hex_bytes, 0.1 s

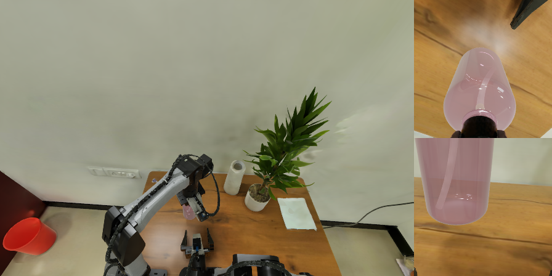R -19 848 229, -9 7 99, 100 -2 9, 93. L -48 703 306, -3 100 -1, -86 -3 -51, 25. Camera 890, 2 72 69, 100 -3 0

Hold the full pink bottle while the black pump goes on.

8048188028008008000007A8805801809802714FFF
